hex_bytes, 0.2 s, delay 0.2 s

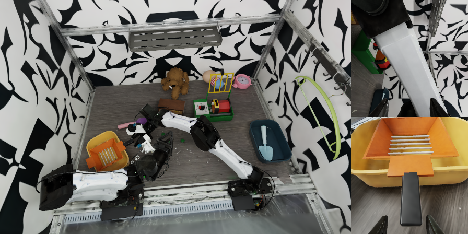R -239 887 437, -73 49 -48, -54 3 84, 42. L -34 704 368, 44 1 90, 1 -100 1, 45. Camera 940, -2 83 56, 100 2 0

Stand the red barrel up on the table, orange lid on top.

7937B86967A074183581880080080080080080078C
